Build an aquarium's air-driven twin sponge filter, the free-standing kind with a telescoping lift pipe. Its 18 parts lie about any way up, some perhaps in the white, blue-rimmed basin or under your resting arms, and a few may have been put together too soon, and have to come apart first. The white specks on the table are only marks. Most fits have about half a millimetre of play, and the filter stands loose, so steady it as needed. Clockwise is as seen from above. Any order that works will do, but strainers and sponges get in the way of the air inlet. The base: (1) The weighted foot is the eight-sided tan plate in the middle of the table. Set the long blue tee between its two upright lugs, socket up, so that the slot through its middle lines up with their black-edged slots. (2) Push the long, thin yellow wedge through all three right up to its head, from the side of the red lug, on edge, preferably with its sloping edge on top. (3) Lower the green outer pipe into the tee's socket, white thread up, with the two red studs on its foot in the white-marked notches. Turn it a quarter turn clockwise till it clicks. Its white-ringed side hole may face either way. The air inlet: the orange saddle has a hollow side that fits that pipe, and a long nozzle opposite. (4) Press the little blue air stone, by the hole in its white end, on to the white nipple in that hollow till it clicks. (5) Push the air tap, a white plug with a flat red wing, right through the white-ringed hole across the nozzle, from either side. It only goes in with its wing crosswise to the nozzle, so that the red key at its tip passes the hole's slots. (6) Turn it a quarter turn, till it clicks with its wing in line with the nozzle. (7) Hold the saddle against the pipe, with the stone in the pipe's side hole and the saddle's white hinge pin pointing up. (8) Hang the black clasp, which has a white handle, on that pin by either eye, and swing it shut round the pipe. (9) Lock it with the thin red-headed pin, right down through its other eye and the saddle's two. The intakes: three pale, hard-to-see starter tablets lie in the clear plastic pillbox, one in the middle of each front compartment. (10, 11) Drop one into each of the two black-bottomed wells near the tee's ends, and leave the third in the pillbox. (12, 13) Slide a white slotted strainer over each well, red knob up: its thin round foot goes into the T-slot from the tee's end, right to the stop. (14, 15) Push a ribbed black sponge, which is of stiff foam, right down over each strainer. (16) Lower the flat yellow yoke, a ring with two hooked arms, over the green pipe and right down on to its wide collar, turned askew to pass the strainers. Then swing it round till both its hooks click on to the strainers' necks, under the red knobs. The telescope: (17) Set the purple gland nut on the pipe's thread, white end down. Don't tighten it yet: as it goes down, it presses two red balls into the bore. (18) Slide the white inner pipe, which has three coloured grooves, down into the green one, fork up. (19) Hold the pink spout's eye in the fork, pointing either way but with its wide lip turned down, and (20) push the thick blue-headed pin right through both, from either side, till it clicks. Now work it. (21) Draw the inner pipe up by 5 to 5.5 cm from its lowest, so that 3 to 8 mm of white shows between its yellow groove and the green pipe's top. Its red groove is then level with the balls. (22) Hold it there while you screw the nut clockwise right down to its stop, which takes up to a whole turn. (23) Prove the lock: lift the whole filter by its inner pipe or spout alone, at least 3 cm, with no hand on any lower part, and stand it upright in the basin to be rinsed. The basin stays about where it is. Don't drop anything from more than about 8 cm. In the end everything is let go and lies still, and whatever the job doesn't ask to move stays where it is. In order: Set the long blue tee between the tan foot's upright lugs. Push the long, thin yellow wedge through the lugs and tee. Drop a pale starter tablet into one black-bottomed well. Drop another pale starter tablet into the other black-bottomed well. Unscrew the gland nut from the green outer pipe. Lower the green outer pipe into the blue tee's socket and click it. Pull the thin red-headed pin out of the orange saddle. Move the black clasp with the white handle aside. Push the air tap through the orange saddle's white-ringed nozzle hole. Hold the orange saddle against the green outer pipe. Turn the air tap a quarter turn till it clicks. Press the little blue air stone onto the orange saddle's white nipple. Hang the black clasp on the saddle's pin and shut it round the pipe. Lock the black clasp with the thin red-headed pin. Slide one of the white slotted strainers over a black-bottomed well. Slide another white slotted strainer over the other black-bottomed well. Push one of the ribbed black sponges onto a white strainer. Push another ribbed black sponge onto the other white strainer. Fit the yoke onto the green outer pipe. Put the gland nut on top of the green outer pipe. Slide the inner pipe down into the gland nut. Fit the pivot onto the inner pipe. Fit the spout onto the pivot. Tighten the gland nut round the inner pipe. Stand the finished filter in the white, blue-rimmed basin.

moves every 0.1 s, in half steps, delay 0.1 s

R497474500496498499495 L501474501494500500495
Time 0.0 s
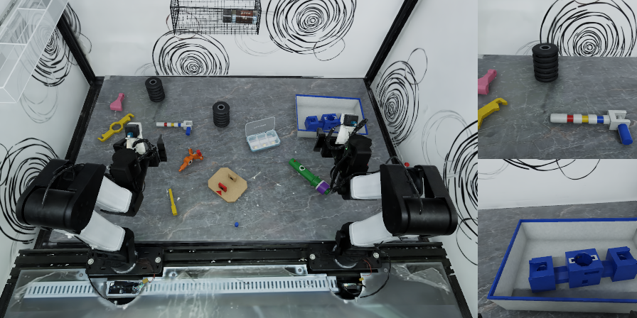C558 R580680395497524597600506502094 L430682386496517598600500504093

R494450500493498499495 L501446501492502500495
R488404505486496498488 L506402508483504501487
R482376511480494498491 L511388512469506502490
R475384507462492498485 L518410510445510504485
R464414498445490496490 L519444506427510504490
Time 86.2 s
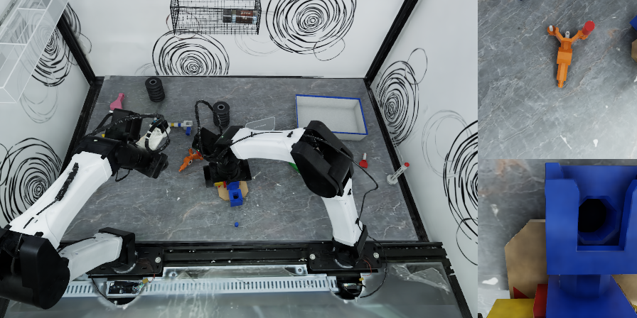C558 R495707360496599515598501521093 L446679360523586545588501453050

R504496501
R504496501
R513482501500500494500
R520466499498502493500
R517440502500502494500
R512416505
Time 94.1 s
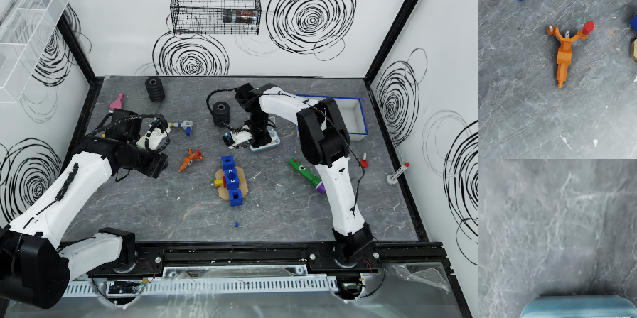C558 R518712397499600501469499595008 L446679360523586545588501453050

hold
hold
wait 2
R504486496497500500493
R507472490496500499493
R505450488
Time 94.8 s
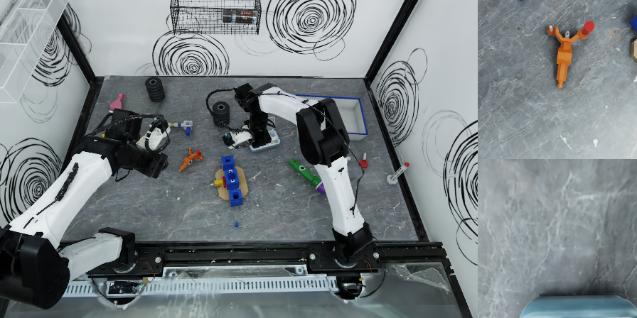C558 R519711397501600499469501595008 L446679360523586545588501453050

R501430493
R489422471503492503493
R479422449504484504493
R477428436504482504493
R474426431507480507493
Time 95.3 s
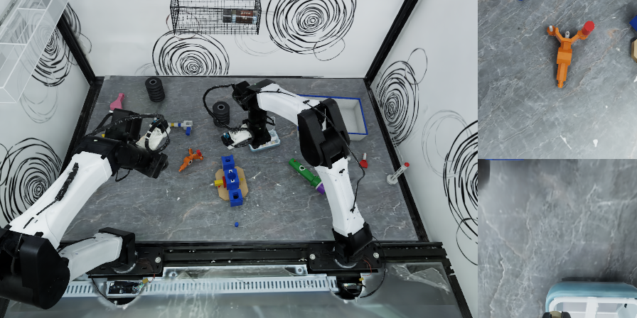C558 R517706392502600497466504594008 L446678360523586545588501453050

R476432430507482507493
R477438423507482507493
R479448446507486507493
R479450446508486510493
R480454442508486510493
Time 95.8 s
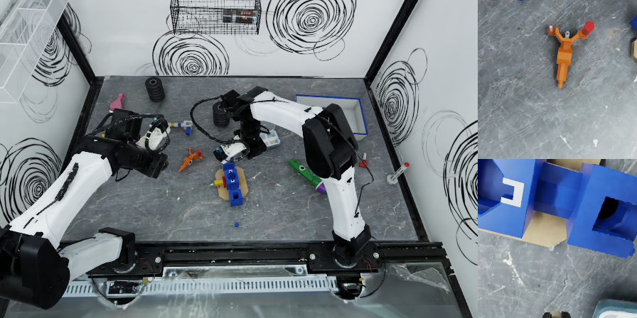C558 R511699377503600498453504588008 L446678360523586545588501453050

R479454425506486508493
R477452442508488510493
R473454443508488510493
R476458440508490510493
R478462432506488508493
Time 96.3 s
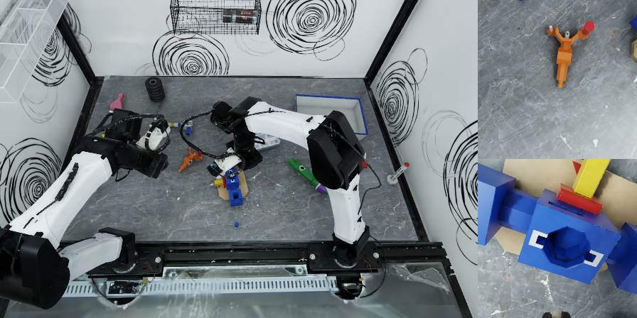C558 R507696363503600498445504583008 L446678360523586545588501453050

R478462440505490510493
R480466453506490511493
R488472462505494510493
R491476465505494510493
R488476468505494510493
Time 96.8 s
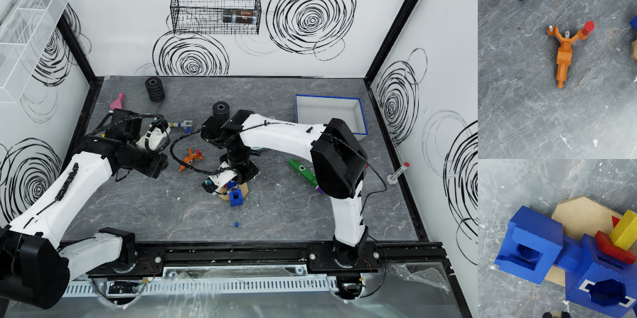C558 R503695352504600498438504578008 L446678360523586545588501453050

R487474475506494511493
R489472482506496511493
R491472484506496511493
R492474485506496511493
R492474485505496510493
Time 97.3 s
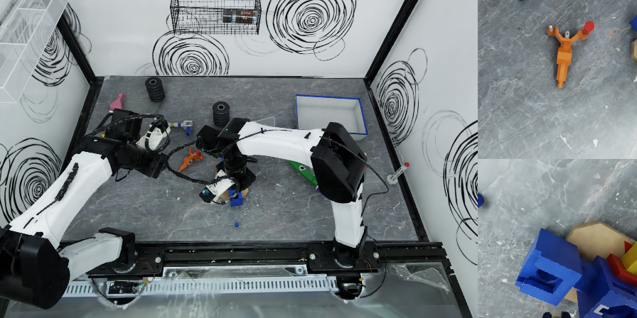C558 R502695347504600498434504575008 L446678360523586545588501453050

R492474488503498511493
R495472493503498511493
R497472497503500511493
R499472499503500511493
R499472499503500511493
R499472499503500511493
R499472499503500511493
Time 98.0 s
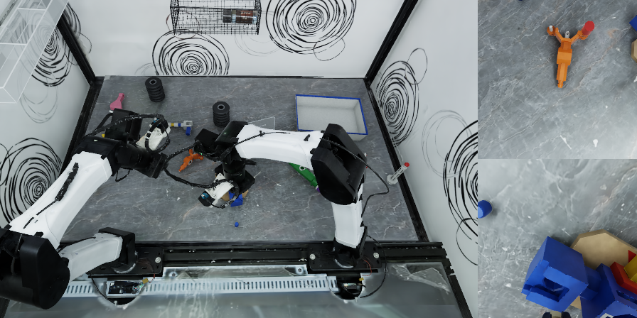C558 R501695345504600498433504574008 L446678360523586545588501453050

R496474499505500510493
R494484500502500507493
R497498500
R499506499
R501506499
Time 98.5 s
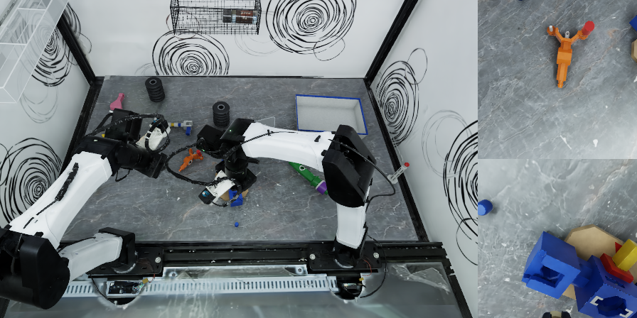C558 R500691345499600500433499574008 L446678360523586545588501453050

R501504499
R501504499
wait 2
R500510500
R500518500
R501528499
R500532500
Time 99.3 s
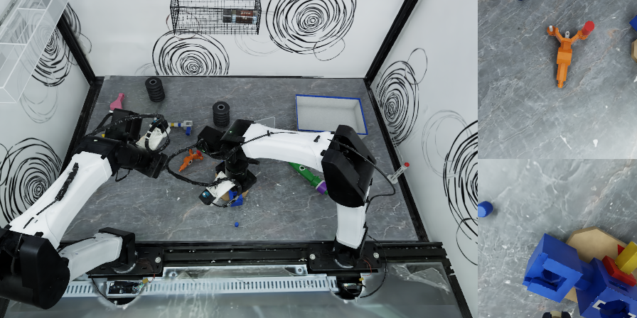C558 R501693345499600500433500574008 L446678360523586545588501453050

R497530500
R494526500
R496526502
R497528500
R497528500
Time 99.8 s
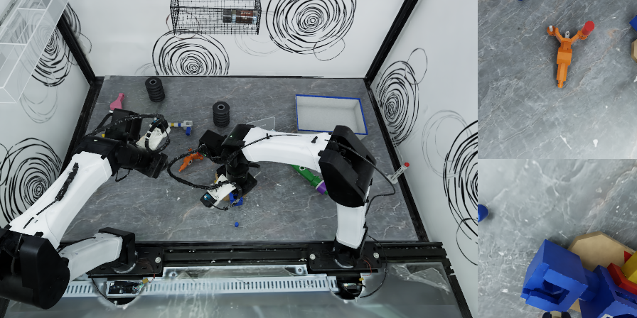C558 R501696345499600500433499574008 L446678360523586545588501453050

R497530500
R497530500
R499524499
R499520499
R499514499
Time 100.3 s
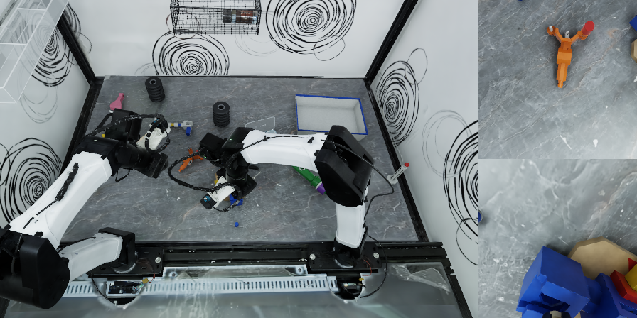C558 R501699345498600501433498574008 L446678360523586545588501453050

R500514497
R501514499
R501514499
R501512499
R501508499
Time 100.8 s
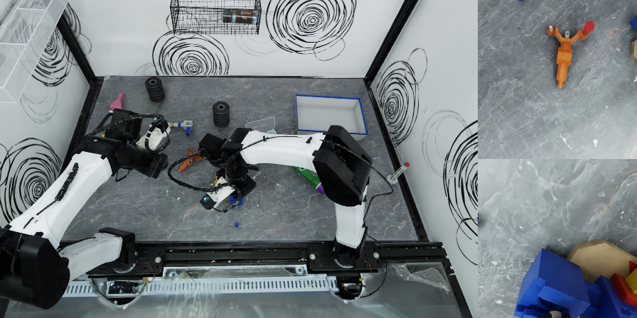C558 R501700345499600500433499574008 L446678360523586545588501453050

hold
hold
hold
R500500500500500500514
R500500500500500500509
R500500500500500500506
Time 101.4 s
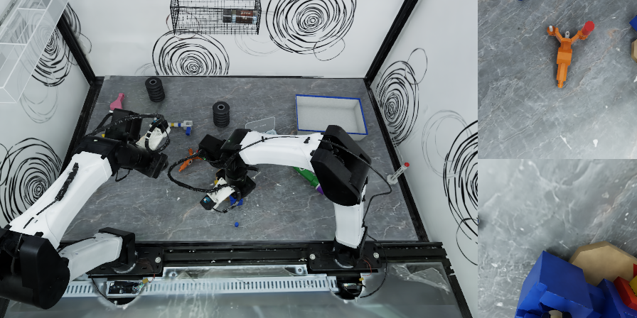C558 R501701345500600500433500574019 L446678360523586545588501453050

hold
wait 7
R501478499
R501454499
R501434499
R497414500
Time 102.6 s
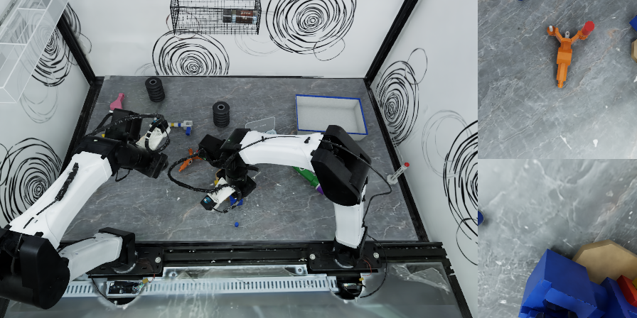C558 R501699345501600499433501574016 L446678360523586545588501453050

R499428501
R504446498
R507462495
R504466498
R500466500503500505500
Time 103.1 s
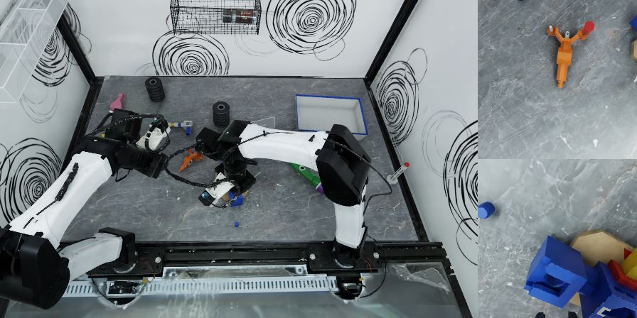C558 R501694345502600498433503574016 L446678360523586545588501453050

R496470502505500507500
R496478502503500505500
R497492503
hold
R499504501
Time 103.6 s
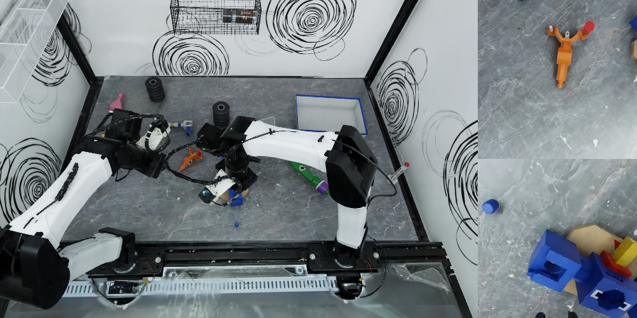C558 R501689345499600500433499574016 L446678360523586545588501453050

R499504501
R499504501
R500506500
R500506500
R500506500
R500504500
R500504500
R500504500
R511508526500506500500
R523512553500510500500
R532514575500514500500
R542516588501516499500
R537516587501514499500
R534514585500510500500
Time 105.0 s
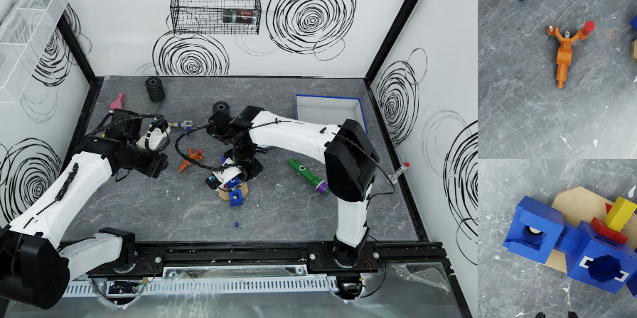C558 R506690355499600500441500581016 L446678360523586545588501453050

R533512586500510500500
R537514584500510500500
R538514583500510500500
R540514581499510499500
R537514582499512499500
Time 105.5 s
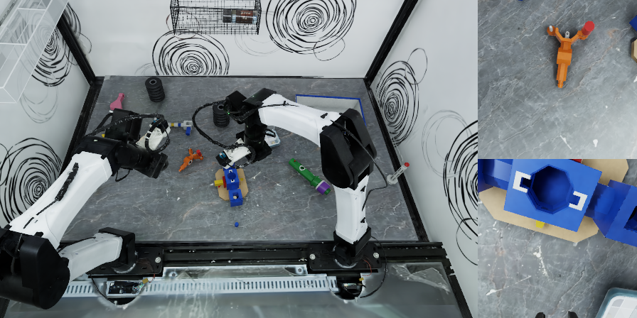C558 R514692374499600501451499587016 L446678360523586545588501453050

R538516580499512499500
R541520574497512497500
R540520566497512497500
R531516549496508496500
R528518538496508496500
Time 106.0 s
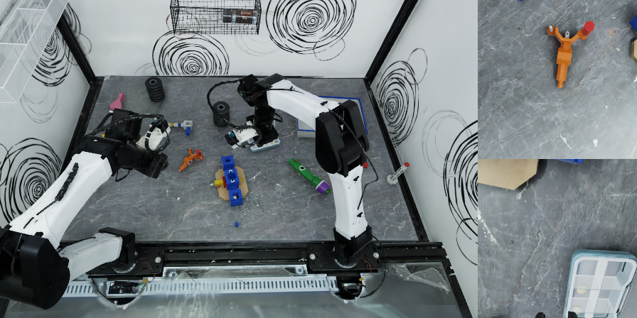C558 R521695390498600502462498592016 L446678360523586545588501453050

R523518531496506496500
R526520528496506496500
R521520524496506496500
R524518521497506497500
R521516519497504497500
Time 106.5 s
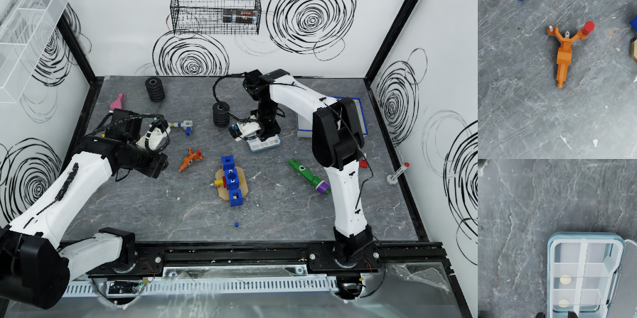C558 R523697396498600501466498594016 L446678360523586545588501453050

R518516516497504497500
R514516518
R515516516497504497500
R515516513
R513512509
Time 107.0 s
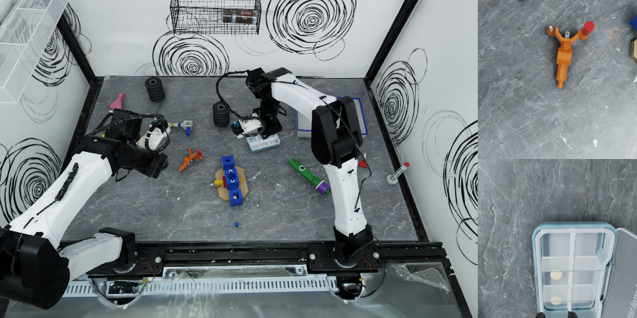C558 R525698399498600502468498595016 L446678360523586545588501453050

R512510505
R511510502
R511510499
R511510499
R510510501
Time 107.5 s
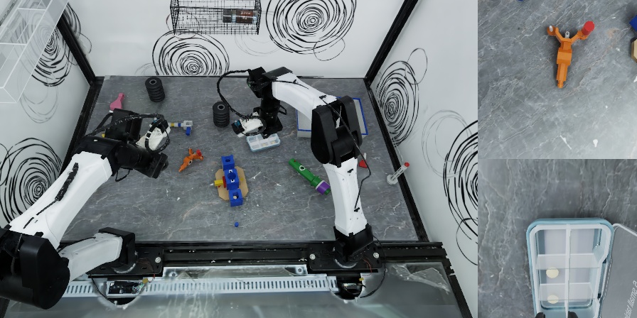C558 R525698400498600501469498595016 L446678360523586545588501453050

R507506501
R504502501
hold
hold
hold
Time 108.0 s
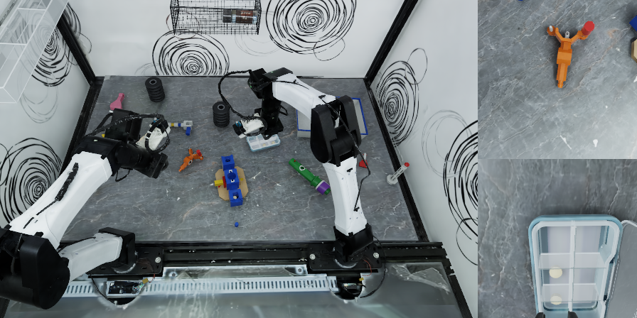C558 R526700400499600500469500595016 L446678360523586545588501453050

R500498500500500500494
R500498500500502500494
hold
hold
hold
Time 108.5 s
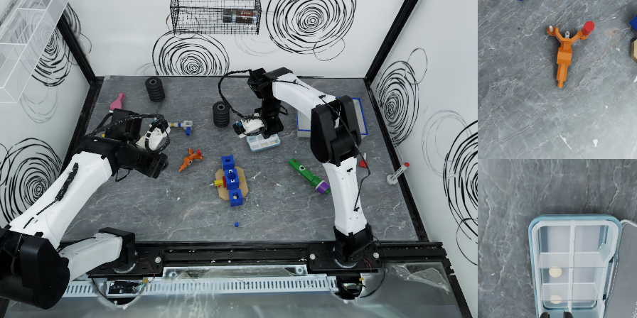C558 R526699400499600500469500595011 L446678360523586545588501453050

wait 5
R500510500
R500518503
R499532501501498499500
R494544500
R497548497
R496546499
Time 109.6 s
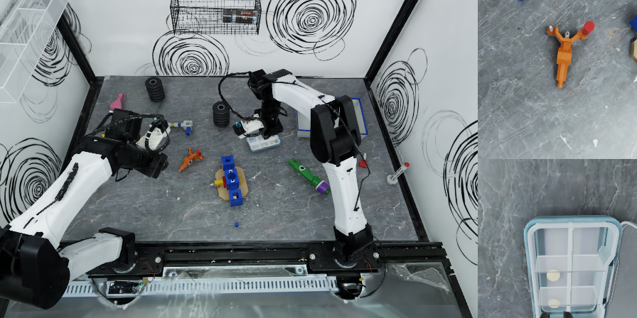C558 R526702400500600500469500595011 L446678360523586545588501453050

R499540501
R497538500
R499536499
R498536496
R500532497
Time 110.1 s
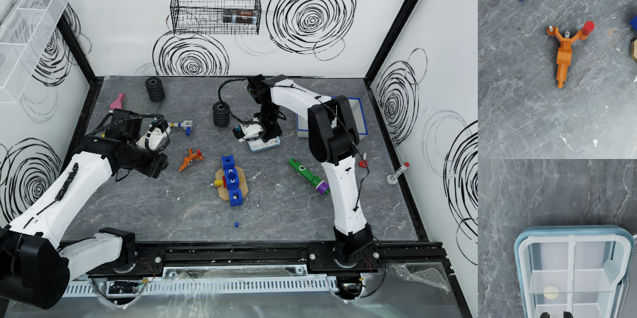C558 R526707401500600501469499595011 L446678360523586545588501453050

R500532497
R500534497
R500532494
R500528494
R500522494
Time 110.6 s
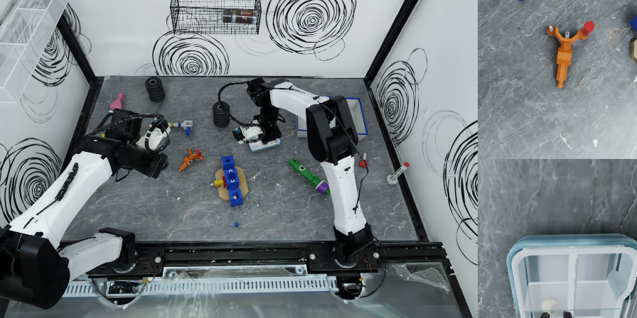C558 R526709401500600501469499595011 L446678360523586545588501453050

R500518494
R500518494
R500518494
R501514496
R500510497
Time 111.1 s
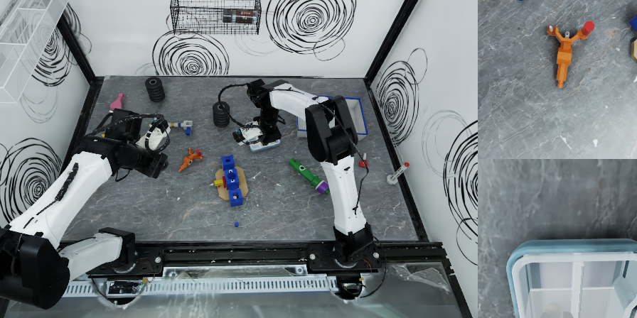C558 R526711400500600501469499595011 L446678360523586545588501453050

R499504499
hold
hold
R499502499500500500490
R499502499500500500490
R499504499
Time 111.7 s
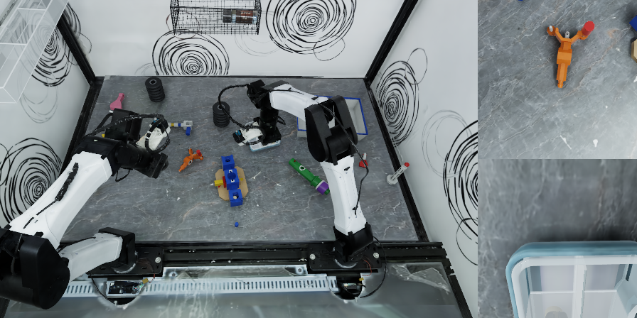C558 R526711401500600501469499595000 L446678360523586545588501453050

R500504497
R500504497
R500504497
R500504497
R500504497
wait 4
R500502497499500501514
R500502497499500501513
R500502497499500501510
hold
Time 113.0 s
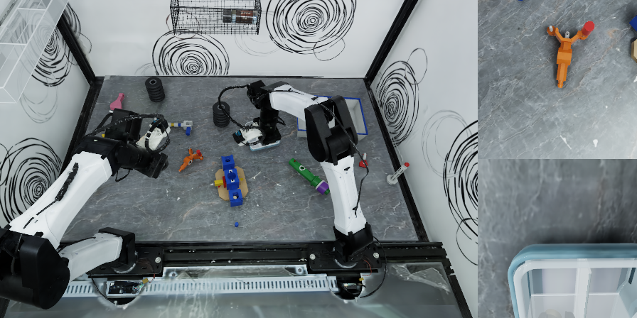C558 R527712400500600501469499595013 L446678360523586545588501453050

R499494501
R499494501
R500482497497500500500
R502470491
R504452493
R505432497
R502410504
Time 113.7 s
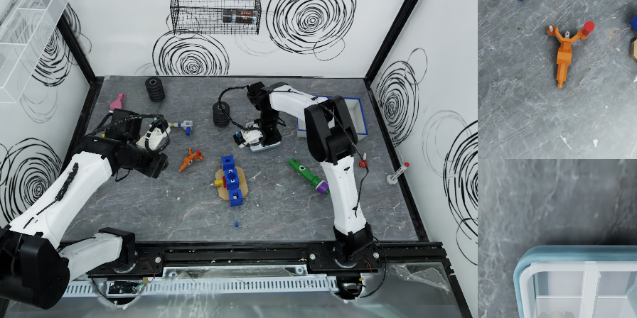C558 R527711399501600498469502595013 L446678360523586545588501453050

R498394511504500504500
R498414511507500504500
R502444504506500503500
R506460500
R504460501
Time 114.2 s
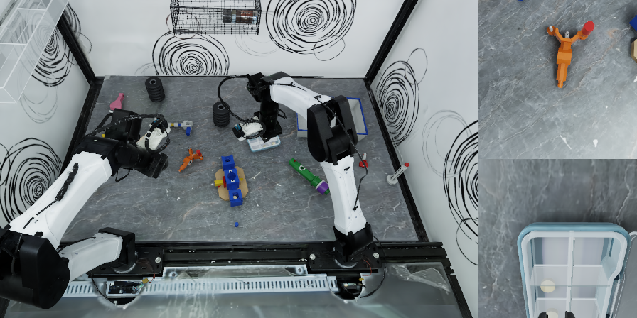C558 R527704400501600498469502595013 L446678360523586545588501453050

R503460503506500503500
R503460503506500503500
R503460503506500503500
R503460503506500503500
R502462504507500504500
R502464507507500504500
R499474507506500503500
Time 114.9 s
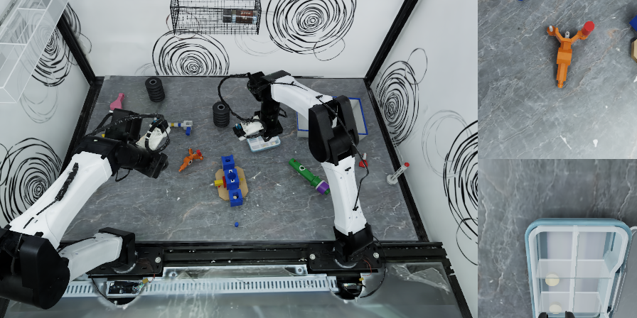C558 R527702400501600499469501595013 L446678360523586545588501453050

R500492503
R500502503
R499504504
R499504504
R499504504
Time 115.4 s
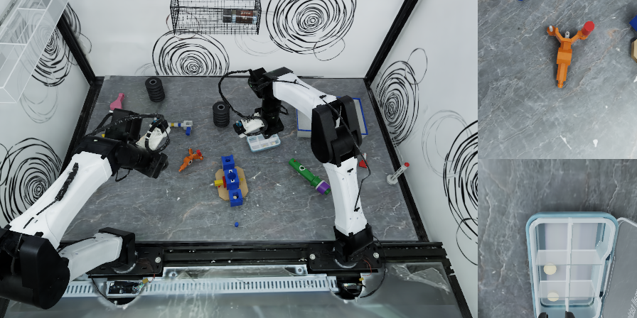C558 R527699400500600501469499595013 L446678360523586545588501453050

R500506503
R500508500
R500508500
R500508500
R501508501
R500508500
R500516497
R497522495
R498536490
R502548486
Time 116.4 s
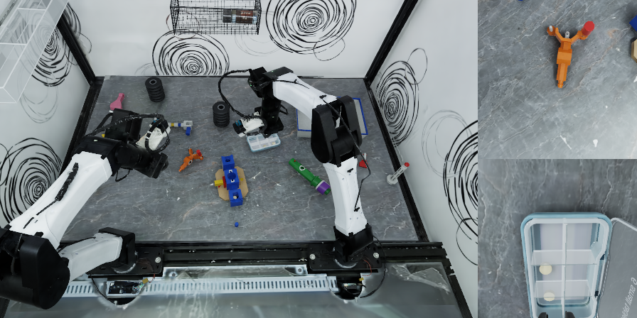C558 R526700400499600501469498595013 L446678360523586545588501453050

R502546489
R497536497
R493530502
R496532499
R500532494
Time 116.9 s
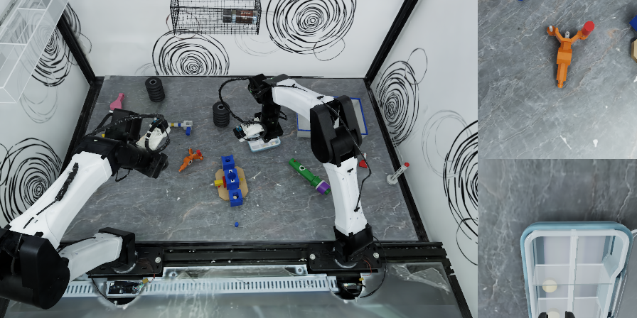C558 R527705400499600502469498595013 L446678360523586545588501453050

R500532492
R498532493
R500532492
R500534492
R500536492
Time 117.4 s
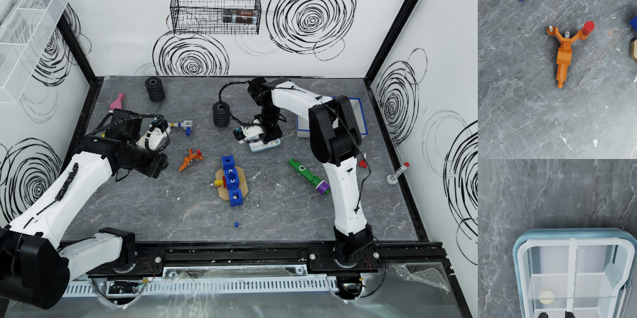C558 R527708400499600502469498595013 L446678360523586545588501453050

R500534492
R501528490
R501524490
R501518490
R501518490
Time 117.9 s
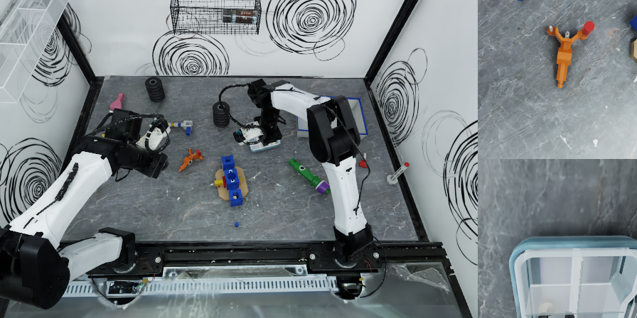C558 R527710400499600502469498595013 L446678360523586545588501453050

R501518490
R501518490
R500514492
R500510494
R498506496
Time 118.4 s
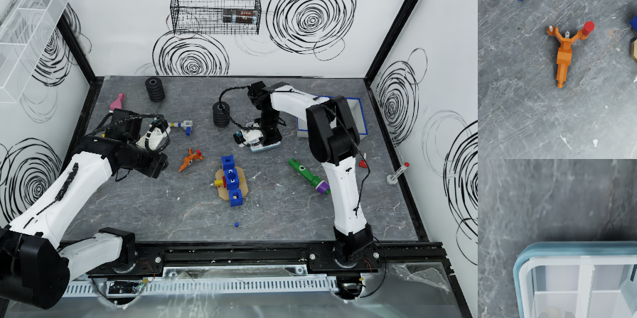C558 R527712399500600501469499595013 L446678360523586545588501453050

hold
hold
hold
hold
R500500500499500501487
R500500500499500501487
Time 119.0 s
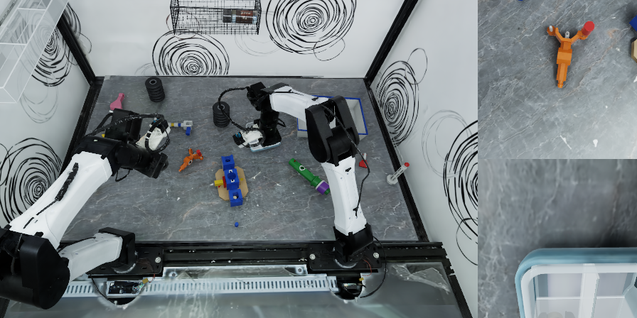C558 R527712399500600501470499595009 L446678360523586545588501453050

R500500500499500501493
R500500500499500501493
R500498500500500500493
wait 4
R503484494497500500493
R507470490494500497493
R501448493497498500493
R495428503503498503493
R465416491512486508493
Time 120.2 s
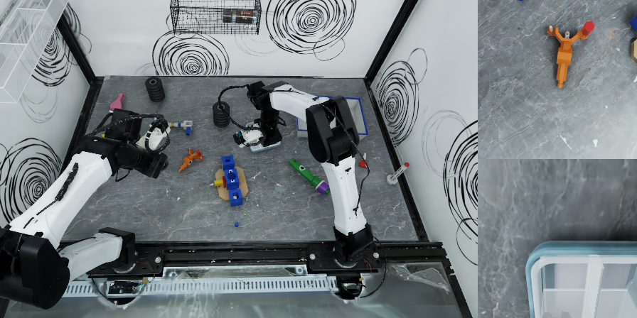C558 R527709398501600498470502595009 L446678360523586545588501453050

R438404474520476510493
R420404458523470513493
R415410451525468514493
R423426457523472513493
R449446476520480510493
